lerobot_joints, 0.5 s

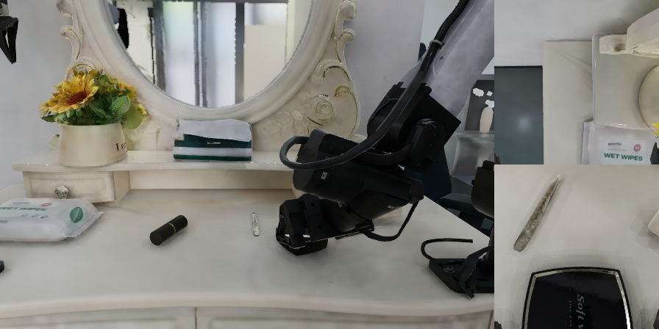R joints 98 87 30 -14 49 66, 89 -134 31, 71 32 -63, 41 -91 -1, 90. L joints 12 78 99 -86 6 11, 273 445 297, 44 0 -90, 1 -100 0, 92. Camera -414 -22 269, 97 -3 -25, -3 -100 1
{"right_j1.pos": 97.9, "right_j2.pos": 86.6, "right_j3.pos": 29.7, "right_j4.pos": -14.5, "right_j5.pos": 48.6, "right_j6.pos": 65.9, "right_grip.pos": 98, "left_j1.pos": 12.5, "left_j2.pos": 78.1, "left_j3.pos": 98.9, "left_j4.pos": -85.8, "left_j5.pos": 5.7, "left_j6.pos": 11.3, "left_grip.pos": 100}

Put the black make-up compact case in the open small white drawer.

{"right_j1.pos": 94.9, "right_j2.pos": 89.0, "right_j3.pos": 28.9, "right_j4.pos": -9.2, "right_j5.pos": 46.0, "right_j6.pos": 60.9, "right_grip.pos": 100, "left_j1.pos": 12.5, "left_j2.pos": 78.1, "left_j3.pos": 98.9, "left_j4.pos": -85.8, "left_j5.pos": 5.7, "left_j6.pos": 11.3, "left_grip.pos": 100}
